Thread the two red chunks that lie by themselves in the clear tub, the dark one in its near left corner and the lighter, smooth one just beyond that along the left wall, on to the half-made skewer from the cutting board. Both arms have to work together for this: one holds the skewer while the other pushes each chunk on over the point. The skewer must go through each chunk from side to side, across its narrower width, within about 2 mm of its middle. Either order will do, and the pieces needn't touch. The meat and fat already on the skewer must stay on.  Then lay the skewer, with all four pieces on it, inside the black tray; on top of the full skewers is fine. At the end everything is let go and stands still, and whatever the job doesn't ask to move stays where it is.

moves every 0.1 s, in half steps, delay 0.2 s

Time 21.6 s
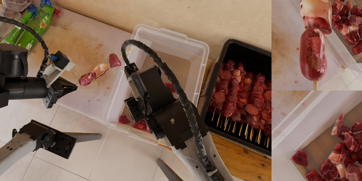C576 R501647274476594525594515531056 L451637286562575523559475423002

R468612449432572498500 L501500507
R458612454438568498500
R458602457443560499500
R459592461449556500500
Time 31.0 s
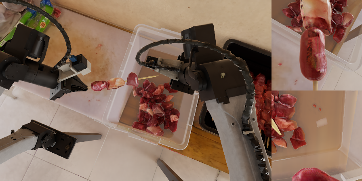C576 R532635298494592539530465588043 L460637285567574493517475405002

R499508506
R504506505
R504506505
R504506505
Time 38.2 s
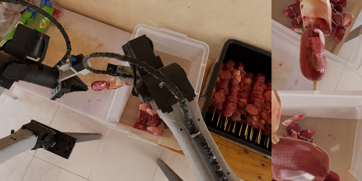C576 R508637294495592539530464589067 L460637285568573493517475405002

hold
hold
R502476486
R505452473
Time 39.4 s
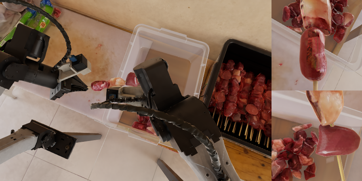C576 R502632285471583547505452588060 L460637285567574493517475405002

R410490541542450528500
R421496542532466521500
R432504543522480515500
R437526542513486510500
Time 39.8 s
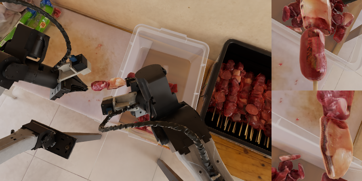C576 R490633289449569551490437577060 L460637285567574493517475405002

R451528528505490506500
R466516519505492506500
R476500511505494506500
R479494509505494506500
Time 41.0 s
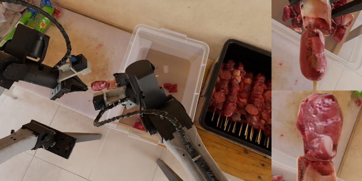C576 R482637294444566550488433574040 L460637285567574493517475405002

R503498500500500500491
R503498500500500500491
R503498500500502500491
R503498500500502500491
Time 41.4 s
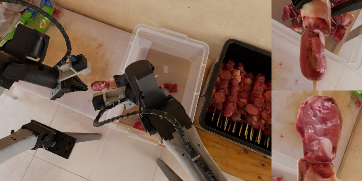C576 R482637293444566550488433574032 L460637285567574493517475405002

R503498500500502500491
R503498500500502500495
R503498500500500500495
R503498500500500500495
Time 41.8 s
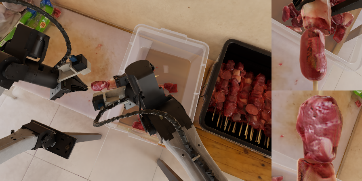C576 R482637293444566550488433574029 L460637285567574493517475405002

R503498500500500500506
hold
hold
R500498500500500500528
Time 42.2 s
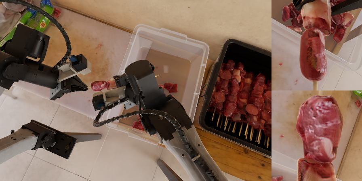C576 R482637293444566550488433574029 L460637285567574493517475405002

R500498500500500500528
R500498500500500500517
hold
hold
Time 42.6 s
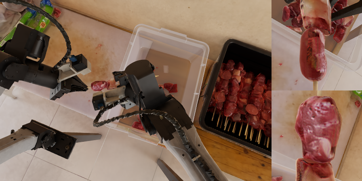C576 R482637294443565550488433573057 L460637285567574493517475405002

hold
R516484485
R531466471
R549450462495510504500
R565436459492520506500
R564460475480542513500 L488500504500478500498
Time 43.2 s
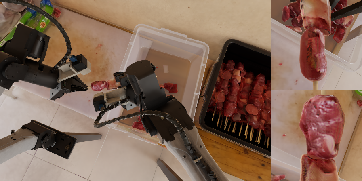C576 R484634291444566550488434574057 L460637285567574493517475405002

R561494493465562517500 L475500510500458500498
R557522511456576519506 L458500515500432500498
R559528520453584522506 L447498524501414502498
R558530528453590522500 L442500533498402501498
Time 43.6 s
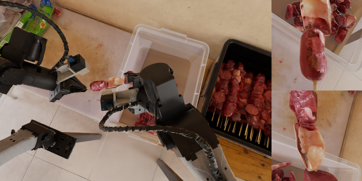C576 R493628289450568555510442581059 L457637284568574502530475408002

R558540531450592521500 L440502540498396501498
R555556531449592520500 L443504545498400501498
R554568529448592518500 L446504545498406501498
R548588528448590515500 L463500540501434502498
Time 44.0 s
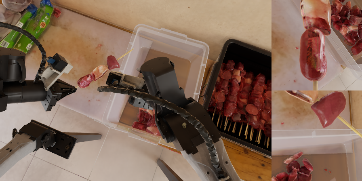C576 R502633293468576556553465578062 L447637285557575534571475434002

R541602529450586514500 L474498535504456499498
R531614526456576509500 L486498531506474501498
R523616523461564505500 L493496526507484499498
R517612522464556503500 L497494522510490500498
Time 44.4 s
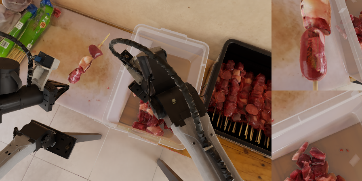C576 R506648297482587546580486558062 L443638287549576543583475450002

R514606524468552502500 L499494521510492500498
R513600526471548502500 L500494516510496500498
R515598522472546499500 L499496511507498499498
R514568512480534498500 L499496506
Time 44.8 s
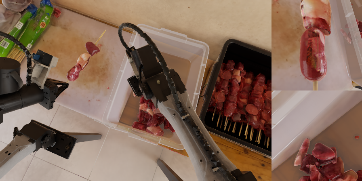C576 R507664300489593534591496540062 L442637289547575546585476453002

R515540503488522497500
R515518496495512497500
R514508499498508497500
R514508499498506497500
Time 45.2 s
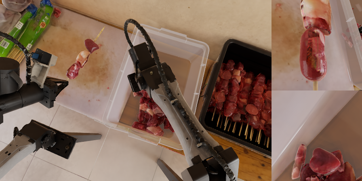C576 R507670300491595529595499532062 L442637290548574548585476452002

R514508499498506494500
R512508499498504494500
R508508497
R503508498
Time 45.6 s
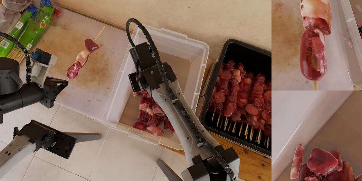C576 R508670301493595529596498529062 L442637290548574548585476452002

R502506499
R500506497
R499506498
R497506500
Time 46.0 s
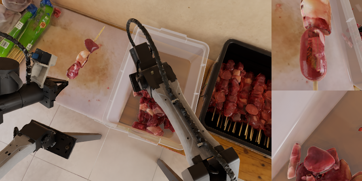C576 R509670300494595529596497529062 L442637290548574548585476452002

R497506500
hold
hold
hold
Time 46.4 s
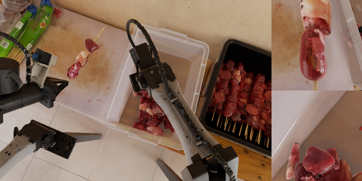C576 R509671300494596528596497529062 L442637290548574548585477452002

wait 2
R501518502492504499500
R502538503485508497500
R502552503485508497500
R505558496485506497500
R505550496490504497500
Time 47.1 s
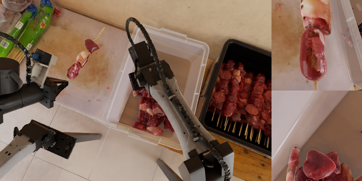C576 R508675302496597525596497527062 L442637289547574548585477452002

R501540502
R501526504
R501516504
R501512502
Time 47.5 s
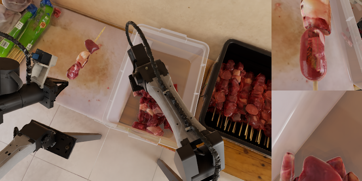C576 R508681301497598521596497526062 L443637289548574547584476452002

R503512500
R504512499
R503512498
R503512498
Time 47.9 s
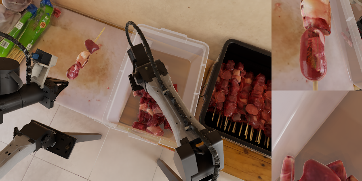C576 R508681302497598522596497526062 L443637289548574547584476452002

R503508498
R502504499
hold
hold
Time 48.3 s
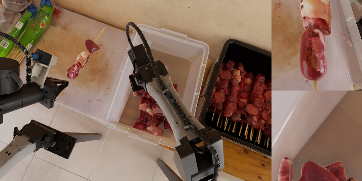C576 R509683301497598521597497526062 L443637289548574547584476452002

hold
hold
R500500500498500501495
R500500500498500501495
R500498500498500501494
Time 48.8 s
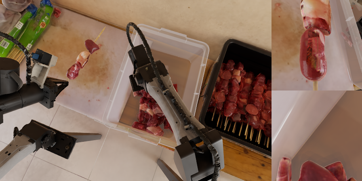C576 R509683301498598521597497526059 L443637289548574547584476452002

R499498498500500500494
R499498498500498500494
R497498500500498500494
R497498500500498500494
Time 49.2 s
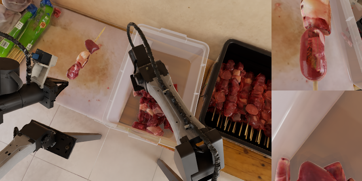C576 R509683301498598521597497525052 L443637289548574547584476452002

R498498501500498500494
R497498500500498500494
R497496500500500500494
R498496501500500500494
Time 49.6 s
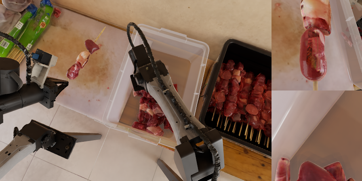C576 R509683301498598521597497525043 L443637289548574547584476452002

R500498500500500500494
R501498502500500500494
R498498501500500500494
R498498501500500500494
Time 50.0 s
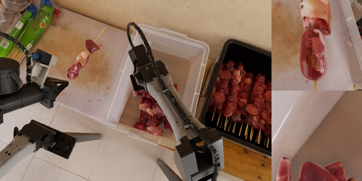C576 R509683301497598520597497525038 L443637289548574547584476452002

R498498501500500500495
R501500502500500500507
R503484510508510501500
R505470519517520502500
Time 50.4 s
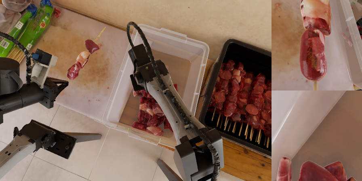C576 R509683301497598520597497525037 L443637289548574547584476452002

R521466530523544500500
R538466536528564496500
R551462542532582495500
R562460546535590493500
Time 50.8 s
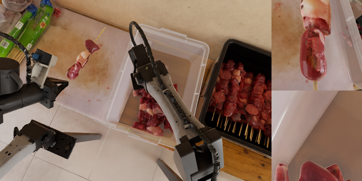C576 R511683303502597525600496507037 L443637289548574547584476452002

R566460545537596492500
R569460545537598492500
R568468548535598493500
R569484545531596491500
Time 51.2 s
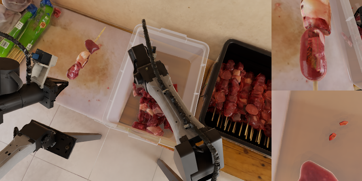C576 R518679308519592534593494465037 L443637289548574547584476452002

R562516527518584491500
R556538512510570490500
R542530498504548492500
R531510494504530492500
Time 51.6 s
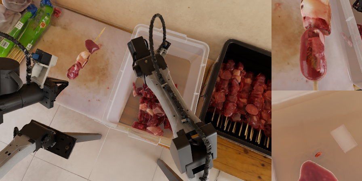C576 R523682314533589532574497433037 L443637289548574547584476452002

R525492496505518493500
R522492498504512492500
R518492501504508492500
R517492502504506492500
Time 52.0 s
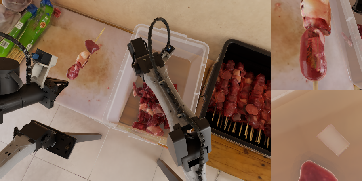C576 R524683313536588530568497427037 L443637289548574547584476452002

R514494502502504493500
R511496501
R506498501
hold
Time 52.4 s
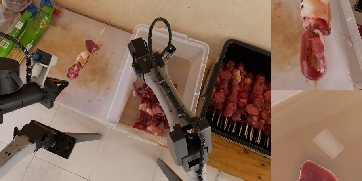C576 R526682313540587530566495425037 L443637289548574547584476452002

hold
hold
hold
R496508498
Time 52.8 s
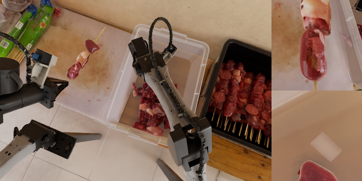C576 R526682313540587530566495425037 L443637289548574547584476452002

R495514497
R492518493
R491522492
R491524489
R490522490
R487524490
R486526488
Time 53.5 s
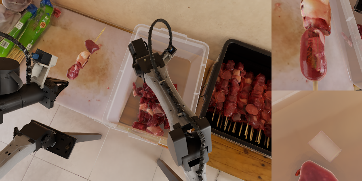C576 R527684313542586530566494425037 L443637289548574547584476452002

R486524488499498506500
R486524488496498508500
R487524490496498508500
R487524490495498509500
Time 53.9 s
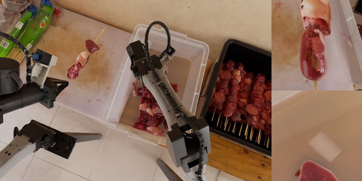C576 R527684313544584532565495424037 L443637289548574547584476452002

R487524490495498509500
R487524490495498509500
R487522490493498508500
R487522490493498508500
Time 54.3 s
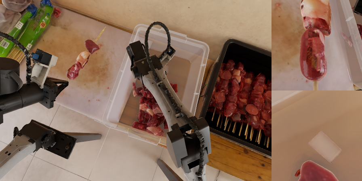C576 R527684313543584532565495424037 L443637289548574547584476452002

R487522490493498508500
R487522490493498508500
R487522490493498508500
R487522490493498508500
R487522490493498508500
R493512495502496499500
R502500499510496487500
R502500499515496483500
R499502498515494480500
R499502498512494486500
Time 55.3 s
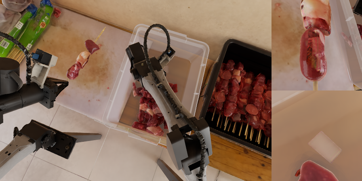C576 R526684313546581536565496424037 L443637289548574547584476452002

R500500500505496491500
hold
hold
R500500500497496500517
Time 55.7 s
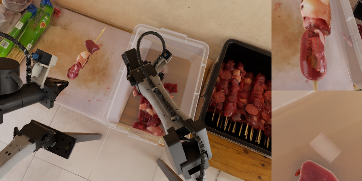C576 R526685313550576541566497425037 L443637289548574547584476452002

R500500500497496500517
R500498500499496498510
R502492503
R504490505
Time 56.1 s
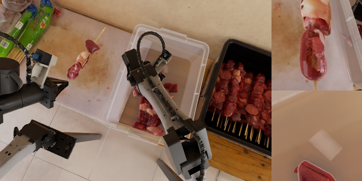C576 R526686312549578540567496426053 L443637289548574547584476452002

R504490505
R502488503
R502488503
R502490503
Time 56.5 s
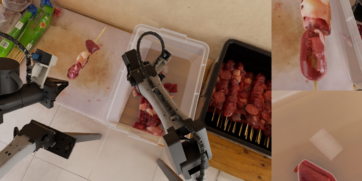C576 R526686312549577540568495427053 L443637289548574547584476452002

R505490503
R502490503
R502492503
R501492502
R501494502
R498494501
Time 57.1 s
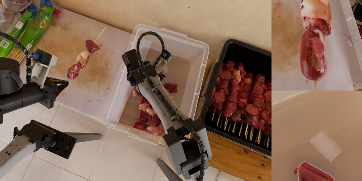C576 R526686312550577540567495426053 L443637289548574547584476452002

R498494501
R498494501
R500494500
R498494501
R498494501
R500494500
R500494500
R500496500
R498496501
R492472493495496507500
R483450485490490513500
R484440482484468515500
R484442480480446516500
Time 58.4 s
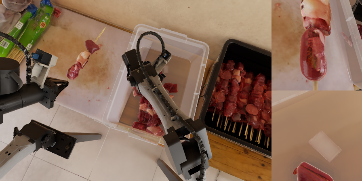C576 R526684311549578539568494427053 L443637289548574547584476452002

R493462478476424511509
R499488483475412510509
R497506490475402507505
R488508494476396509500
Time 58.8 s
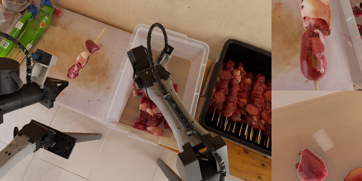C576 R528673308531585543588493452061 L443637289548574547584476452002

R483504498480394510500
R480498498483392511500
R480498498487390510500
R482502496490388510500
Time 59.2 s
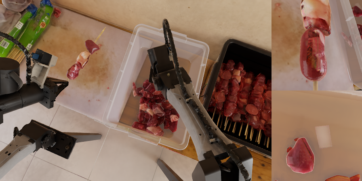C576 R531673308511590542599492490061 L443637289548574547584476452002

R483506498493388511500
R484504502496388511500
R485506510499388511500
R485520507497386512500
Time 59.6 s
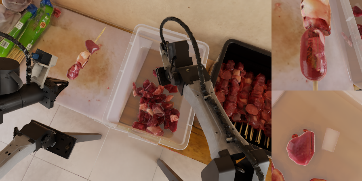C576 R534669311487591540590494543061 L443637289548574547584476452002

R486542496493386511500
R487552487487386510500
R485546481489396511500
R483540478487406513500
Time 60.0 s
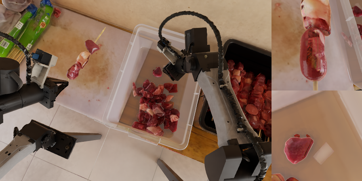C576 R536669317472591532564493577061 L443637289548574547584476452002

R478538466486434514500
R476536463484458515500
R476536460483476514500
R478532472486486514500
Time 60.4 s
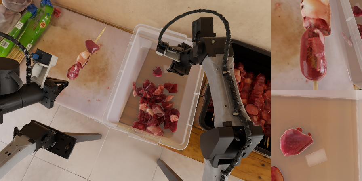C576 R535670319463591522534491594061 L443637289548574547584476452002

R480532480486490514500
R479530483487492516500
R482528486488496514500
R487520490492498509500
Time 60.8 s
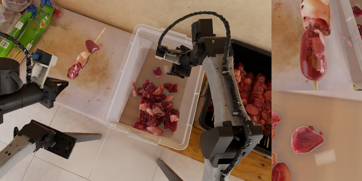C576 R534671316461590517529495596061 L443637289548574547584476452002

R493508495497500505500
R498504497
R500506497
R502504499
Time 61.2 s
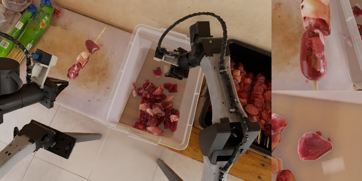C576 R532673315457589514528499596061 L443637289548574547584476452002

R503504500
hold
hold
hold
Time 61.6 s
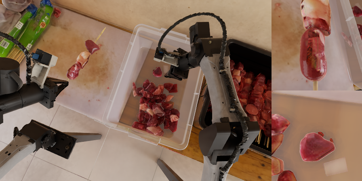C576 R532674315456589513528500596061 L443637289548574547584476452002

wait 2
R490518503
R481534505
R472546507
R470542514
R466540514
R470538514
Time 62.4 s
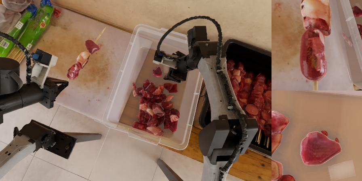C576 R531680314456589512529502596061 L443637289548574547584476452002

R476536514
R480532513
R486522511
R488514507
